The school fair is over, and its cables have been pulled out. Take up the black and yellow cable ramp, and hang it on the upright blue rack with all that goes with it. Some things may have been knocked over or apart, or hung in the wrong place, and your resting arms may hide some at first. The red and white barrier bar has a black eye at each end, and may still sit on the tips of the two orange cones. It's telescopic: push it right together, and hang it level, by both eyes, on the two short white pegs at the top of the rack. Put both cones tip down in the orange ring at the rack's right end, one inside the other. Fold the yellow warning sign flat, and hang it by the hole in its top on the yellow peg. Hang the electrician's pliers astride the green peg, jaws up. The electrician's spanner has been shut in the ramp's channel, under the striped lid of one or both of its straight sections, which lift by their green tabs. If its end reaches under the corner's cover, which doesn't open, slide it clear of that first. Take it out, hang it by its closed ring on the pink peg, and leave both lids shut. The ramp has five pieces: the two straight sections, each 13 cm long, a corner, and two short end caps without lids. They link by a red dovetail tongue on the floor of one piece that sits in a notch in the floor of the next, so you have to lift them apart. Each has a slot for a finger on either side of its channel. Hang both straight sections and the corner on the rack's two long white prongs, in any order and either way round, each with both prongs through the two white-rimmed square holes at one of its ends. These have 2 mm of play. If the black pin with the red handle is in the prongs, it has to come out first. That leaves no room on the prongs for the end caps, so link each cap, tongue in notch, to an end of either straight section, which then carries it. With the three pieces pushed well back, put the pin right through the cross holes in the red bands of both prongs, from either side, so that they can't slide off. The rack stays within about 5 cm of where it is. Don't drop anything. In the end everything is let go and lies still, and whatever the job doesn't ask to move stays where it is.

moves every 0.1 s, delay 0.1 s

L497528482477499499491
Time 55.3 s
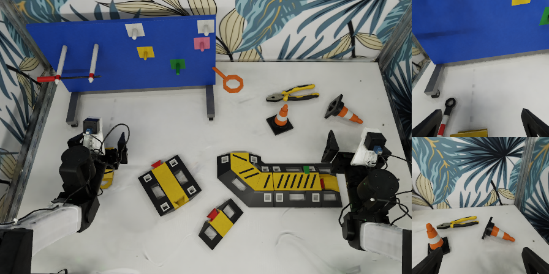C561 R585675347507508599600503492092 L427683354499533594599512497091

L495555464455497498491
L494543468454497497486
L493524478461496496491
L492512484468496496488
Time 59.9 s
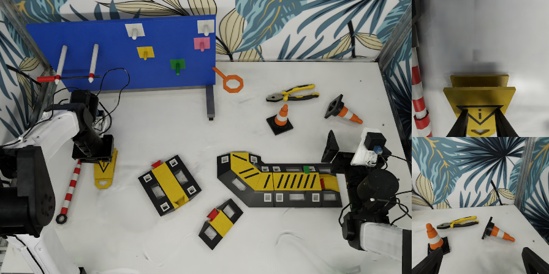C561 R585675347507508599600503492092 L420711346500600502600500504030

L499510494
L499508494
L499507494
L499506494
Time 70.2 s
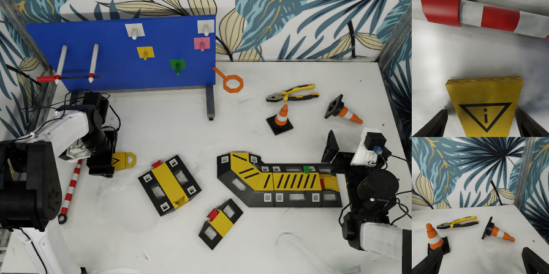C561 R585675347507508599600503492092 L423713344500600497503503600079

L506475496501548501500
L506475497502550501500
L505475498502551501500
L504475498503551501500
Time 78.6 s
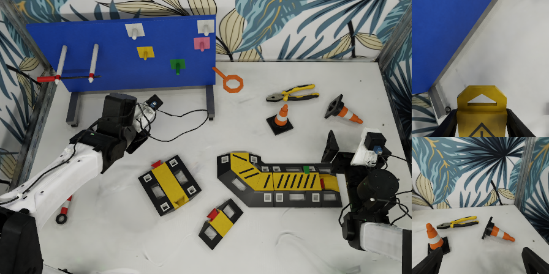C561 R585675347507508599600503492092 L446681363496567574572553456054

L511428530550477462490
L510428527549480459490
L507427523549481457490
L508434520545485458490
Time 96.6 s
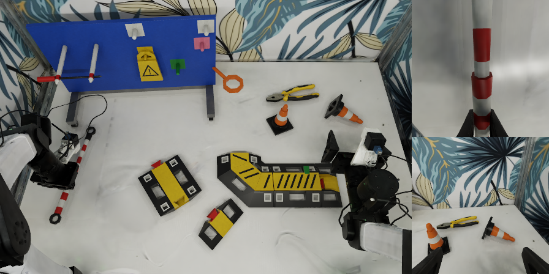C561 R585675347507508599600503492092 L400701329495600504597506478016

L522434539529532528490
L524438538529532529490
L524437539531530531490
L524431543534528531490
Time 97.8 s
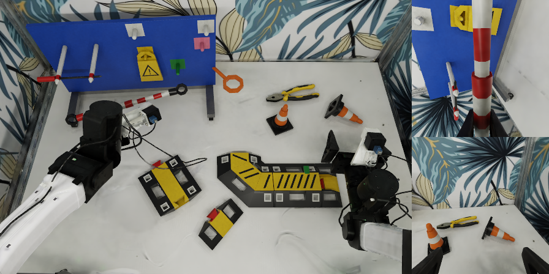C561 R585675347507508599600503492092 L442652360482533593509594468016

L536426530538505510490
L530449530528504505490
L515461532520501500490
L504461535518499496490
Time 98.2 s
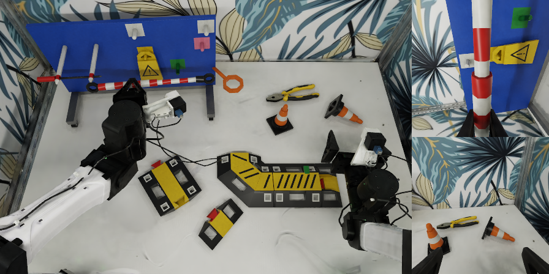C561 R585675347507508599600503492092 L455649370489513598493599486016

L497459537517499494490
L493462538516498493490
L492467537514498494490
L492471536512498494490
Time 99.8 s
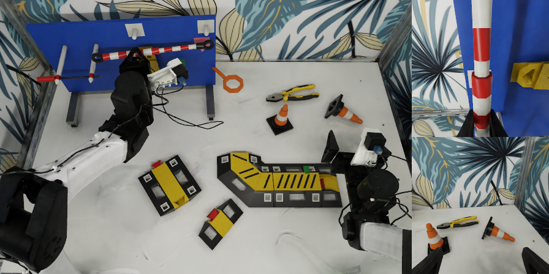C561 R585675347507508599600503492092 L453643389485501599497600499016

L500496499
hold
L501503500
L501503500
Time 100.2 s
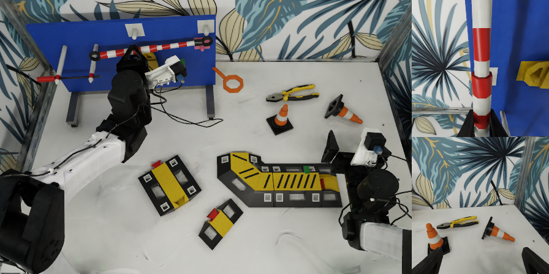C561 R585675347507508599600503492092 L453642388486500599499600500016

L501503500
L501503500
L501503500
L501503500
L500503500
L501503500
L501503500
L499507503497499500490
L498510506495498500490
L498512508493498500490
L497512508494497500490
L497511511495497500490
L496510514496497500490
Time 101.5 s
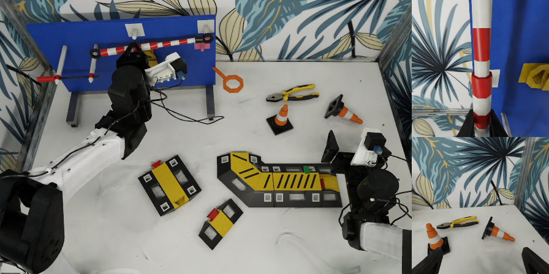C561 R585675347507508599600503492092 L453640390485502599500600498016

L497510513496497500490
L497513510496498501490
L498516506496498501490
L498518505496498501490
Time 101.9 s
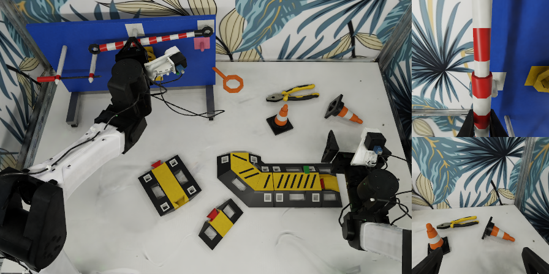C561 R585675347507508599600503492092 L453638392485502599501600498016

L498517505496498501490
L498517505496498501490
L498515505496498501490
L498509503498498501490
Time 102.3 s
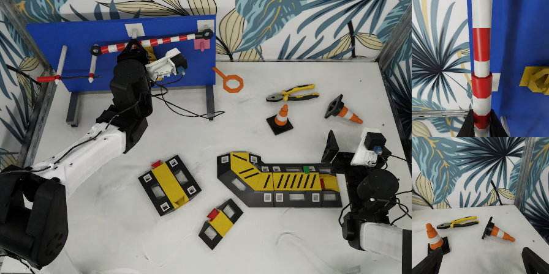C561 R585675347507508599600503492092 L453642393484505599500600495016

L498501501
L498497500
L499496500
L500497500
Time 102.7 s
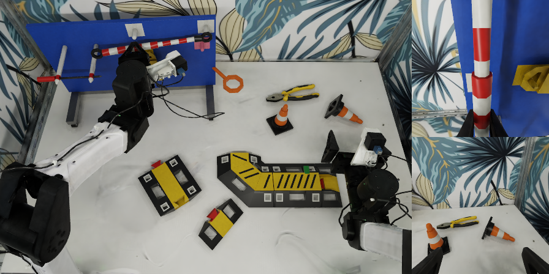C561 R585675347507508599600503492092 L452644393483506598500600494016

L500497500
L500498500
L500498499
L500498499
L500498499
L500498500
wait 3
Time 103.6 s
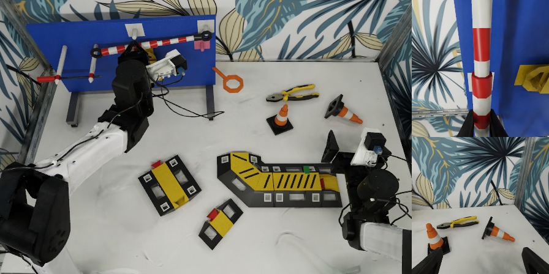C561 R585675347507508599600503492092 L452643393483505598500600495016

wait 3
L501501500501501501490
L501502501502502501490
L501503502
L501506503
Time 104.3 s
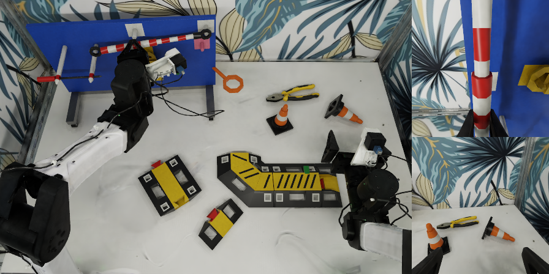C561 R585675347507508599600503492092 L451641393482502598500600498016

L502510504
L503512505
L503513507
L502512508497501501490
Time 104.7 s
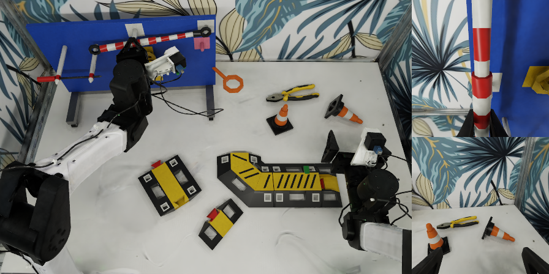C561 R585675347507508599600503492092 L452641394483501599500600499016

L501509510
L500505511
L500503512499500500490
L500503509
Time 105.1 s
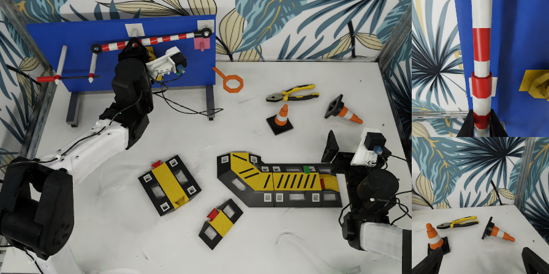C561 R585675347507508599600503492092 L452643396484502599499600498016

L500503506
L500503503
L501503503
L500503503
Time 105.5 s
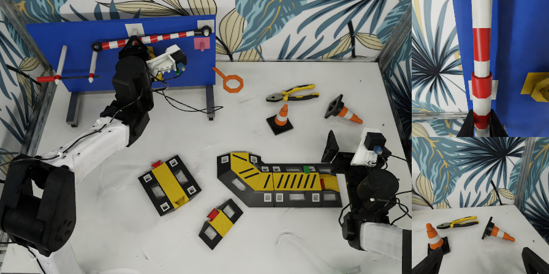C561 R585675347507508599600503492092 L452643398483502599499600498016

L500503502
L500503501
L501503500
L501502500
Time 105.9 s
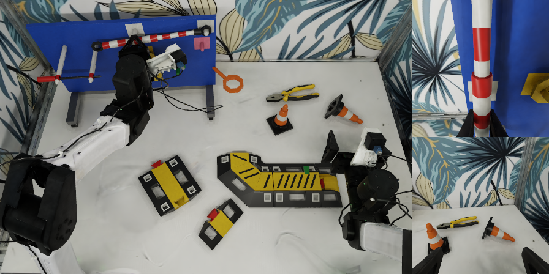C561 R585675347507508599600503492092 L452643398483502599500600498016

hold
hold
hold
L509501501500498501490
L517500502501497501490
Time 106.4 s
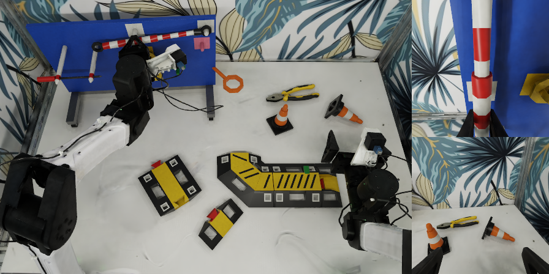C561 R585675347507508599600503492092 L452643398483502599500600498016

L525500503501497501490
L530500504502499501490
L536499505
L538499505502502501490
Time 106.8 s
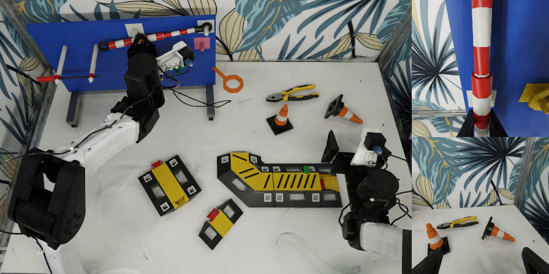C561 R585675347507508599600503492092 L457643400478501598500600499016

L537499504502503501490
L534499503502503501490
L530499502501503502490
L524499501501503502490
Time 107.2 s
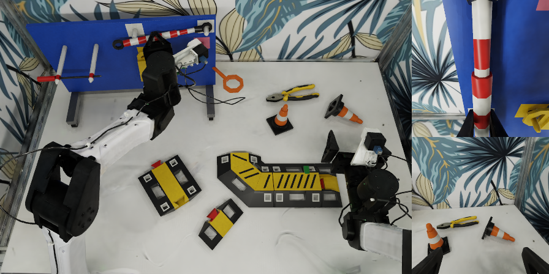C561 R585675347507508599600503492092 L465644402478500598500600500016

L522499500501504502490
L521500499500504502490
L522500500500504502490
L523500500500504502490
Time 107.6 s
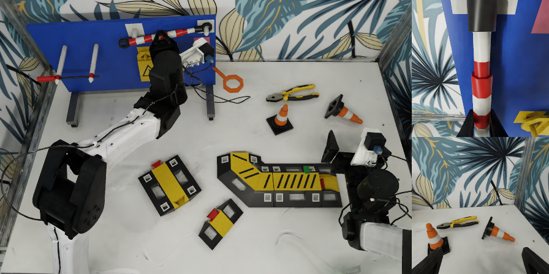C561 R585675347507508599600503492092 L468643402478499598500600501016

L523499499500505501490
L522499499501505501490
L522498499501505501490
L521498499501505501490
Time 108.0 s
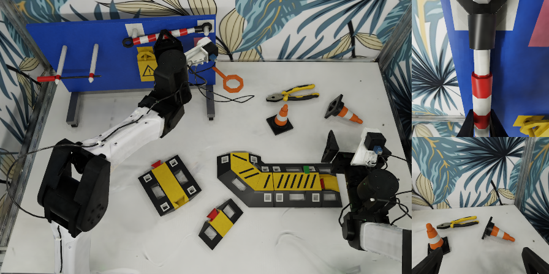C561 R585675347507508599600503492092 L470643403478499598500600501016

L519498498501505501490
L517498498501505501490
L516498498500505502490
L516498498500505502490
L516498498500505501490
L515499498501505501490
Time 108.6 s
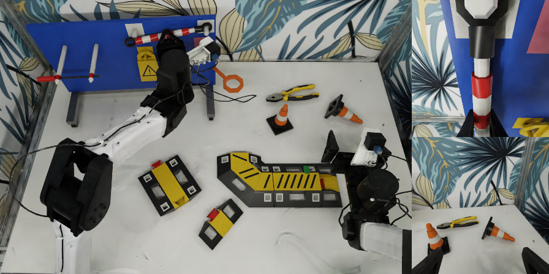C561 R585675347507508599600503492092 L471643403478499598500600501016

L514499498501505501490
L511499498501504501490
L508499499501503500490
L504500500
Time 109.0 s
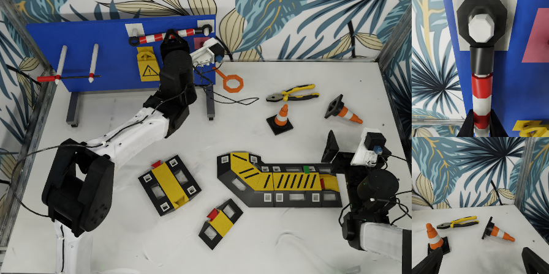C561 R585675347507508599600503492092 L475643403482498598499600501016

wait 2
L498500501499502500490
L496500502499504500490
L496501502499504500490
L496501501498503500490
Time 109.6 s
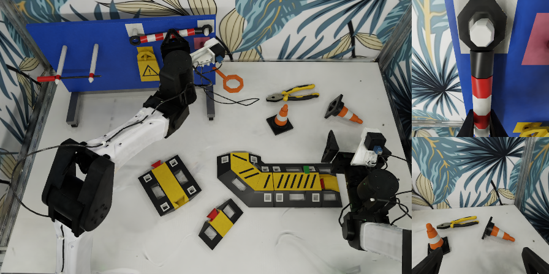C561 R585675347507508599600503492092 L474643403484498599499600502016

L496501499
L496501499
L496501498
L496501498
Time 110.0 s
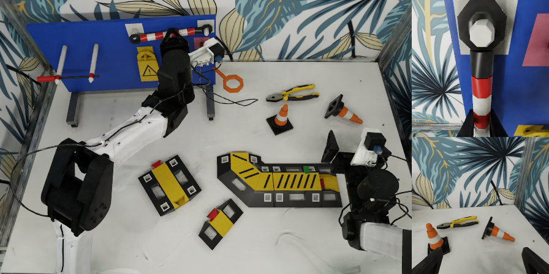C561 R585675347507508599600503492092 L474643404485498599499600502016

L496501498
L497500498
L497499498
L497499498
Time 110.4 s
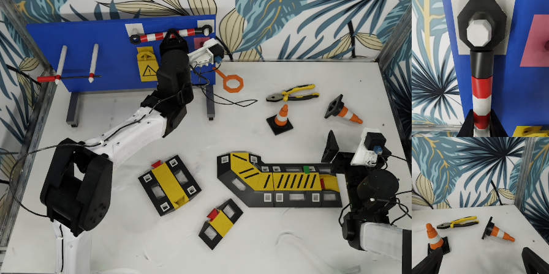C561 R585675347507508599600503492092 L474644404486499599499600501016

L497499498
L497499499
L497499500
L497500500
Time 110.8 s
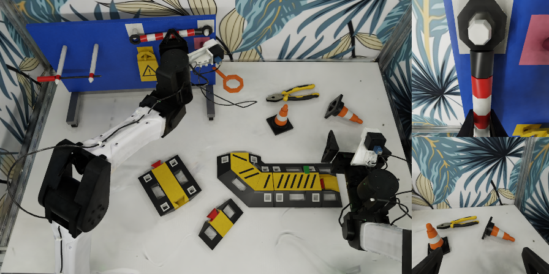C561 R585675347507508599600503492092 L474643403486500599499600500016

L497500500
L497500500
L497500500
L497500500
L497500500
L497500500
L497500500
L499499500500500500490
L502499500500502500490
L502499500
L501499501500503500490
L502499502500505500490
L502499502500506500490
L505499504500509500490
L508499505500511500490
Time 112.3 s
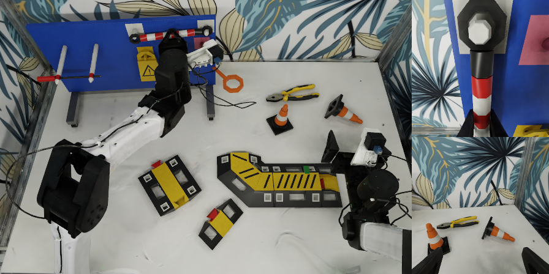C561 R585675347507508599600503492092 L475643403489500599499600500016

L509499504500510500490
L506499504500508500490
L503499504500506500490
L500500505500505499490
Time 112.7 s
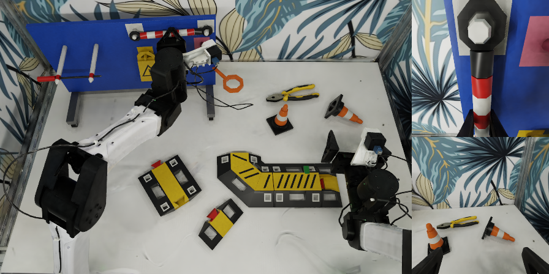C561 R585675347507508599600503492092 L475643405493500600499600499016

L499499505500504499490
L500499504500503499490
L501500503
L501499502
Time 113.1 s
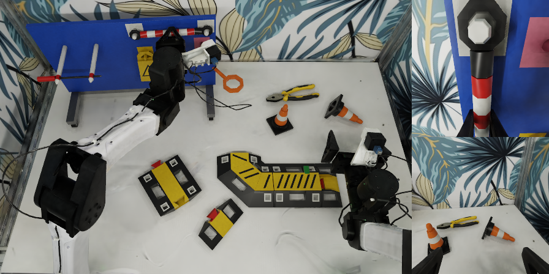C561 R585675347507508599600503492092 L475643405495501600499600499016

L501500502
L501500502
L501499502
L502499502
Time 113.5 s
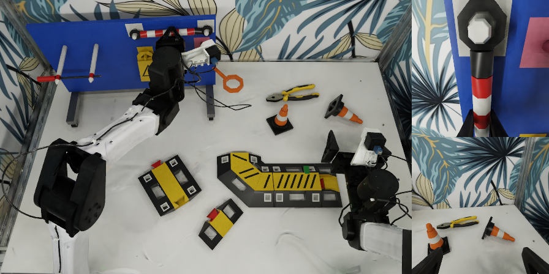C561 R585675347507508599600503492092 L475643405496501600499600499016

L501499501
hold
hold
hold
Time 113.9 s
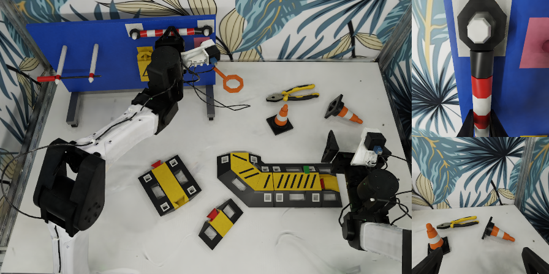C561 R585675347507508599600503492092 L475643405497501600499600499016

hold
L500499500501500500540
L500499500501500500540
L499499500501499500531
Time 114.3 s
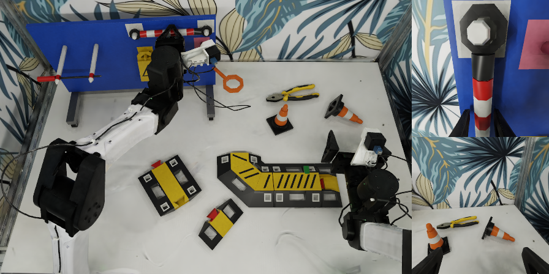C561 R585675347507508599600503492092 L475644406499501600499600499054

L497499500
L497499500
L497499500
L497499500
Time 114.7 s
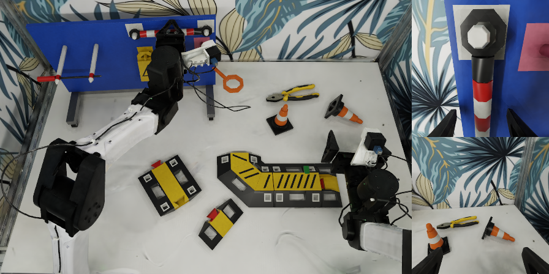C561 R585675347507508599600503492092 L475644406499501600499600499057

L497499500
L498499501
L498499500
hold
hold
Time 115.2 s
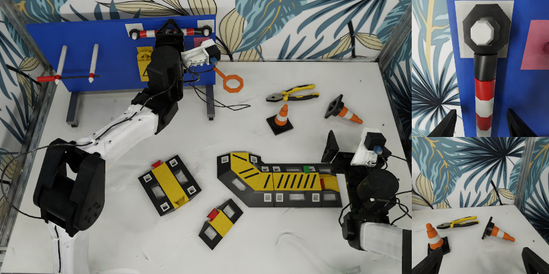C561 R585675347507508599600503492092 L475643406498500600500600500057

hold
hold
L501502501
L501502501
L501502501
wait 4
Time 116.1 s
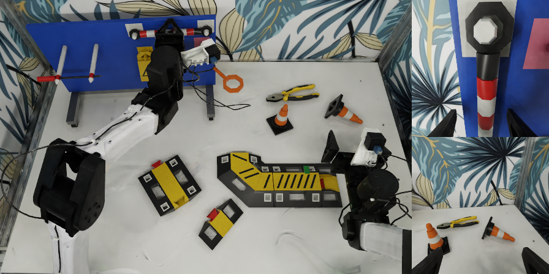C561 R585675347507508599600503492092 L475643406497500600499600500057

R498533500479494488500 L501499494
R497566500457488477500 L501497487
R500563508452483471500 L500493480501499499500
R502550513453479470500 L498487475502498498500
R503540513456475473500 L495487464501497495500
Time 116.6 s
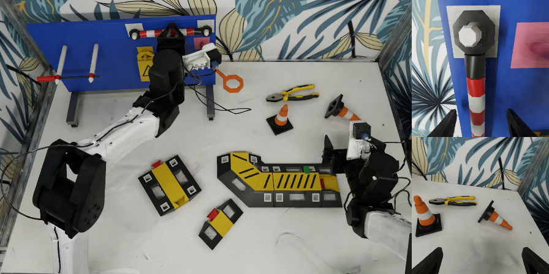C561 R586684353504538592598479505092 L476646402497502600498600498057

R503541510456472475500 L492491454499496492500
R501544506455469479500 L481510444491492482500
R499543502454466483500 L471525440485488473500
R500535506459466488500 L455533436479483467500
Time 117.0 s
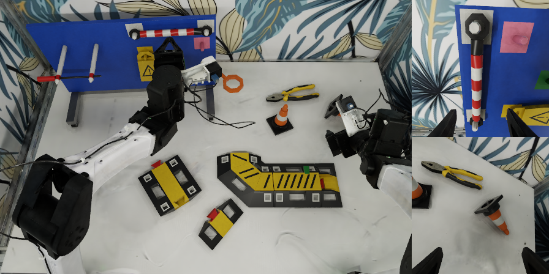C561 R590690363496569572585465538092 L473646387494509599509599492057

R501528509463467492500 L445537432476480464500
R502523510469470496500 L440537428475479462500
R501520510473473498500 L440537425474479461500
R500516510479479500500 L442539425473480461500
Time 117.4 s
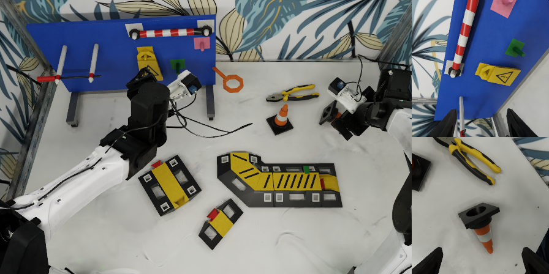C561 R594693376488586550567470568092 L458651368484532593546586478057

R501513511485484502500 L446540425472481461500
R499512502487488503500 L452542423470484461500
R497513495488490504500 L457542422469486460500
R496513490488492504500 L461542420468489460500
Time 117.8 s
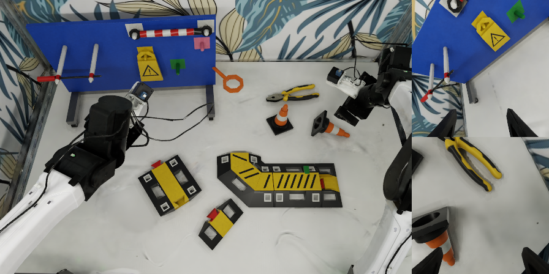C561 R596694383484589542558474577092 L440654349485556582578557475057

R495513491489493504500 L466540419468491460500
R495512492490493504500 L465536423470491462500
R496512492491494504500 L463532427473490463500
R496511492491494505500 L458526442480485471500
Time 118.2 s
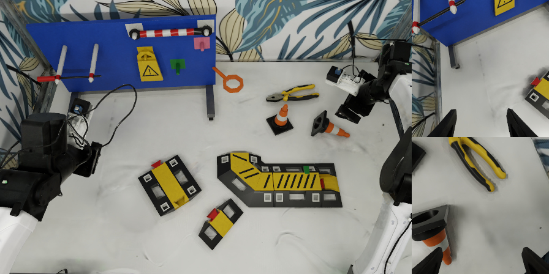C561 R596695385482591537553478582092 L421658330495574567596521484057

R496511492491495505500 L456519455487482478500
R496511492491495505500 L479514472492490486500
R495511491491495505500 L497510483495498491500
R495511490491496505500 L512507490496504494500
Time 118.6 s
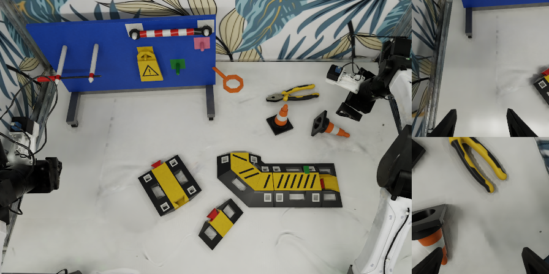C561 R597695386480592534551480584092 L406661321494580560600505503057

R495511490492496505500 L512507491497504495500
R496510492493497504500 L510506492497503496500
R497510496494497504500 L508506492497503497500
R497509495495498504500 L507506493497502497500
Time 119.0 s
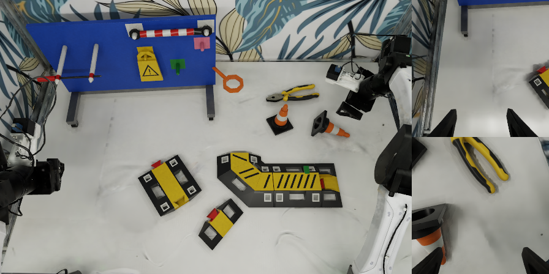C561 R597695387480592532549481585092 L408661320498581559600502500057

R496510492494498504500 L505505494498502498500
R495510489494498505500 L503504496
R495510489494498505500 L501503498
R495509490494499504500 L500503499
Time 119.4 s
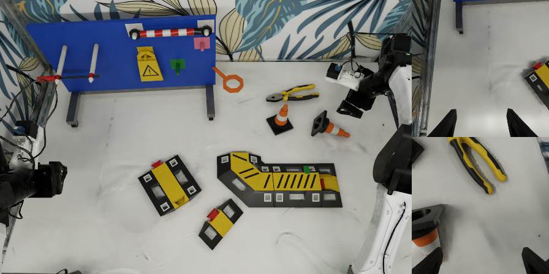C561 R597695388479592532548481586092 L409662319501582558600501498057

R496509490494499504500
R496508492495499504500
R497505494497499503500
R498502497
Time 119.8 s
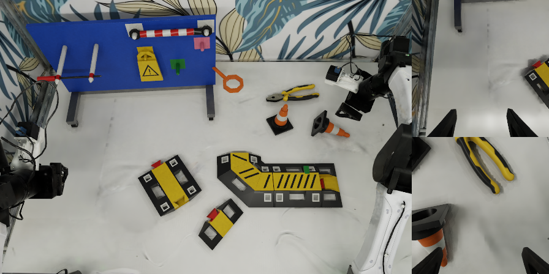C561 R596698386476593528548486587092 L410663319501582557600500498057

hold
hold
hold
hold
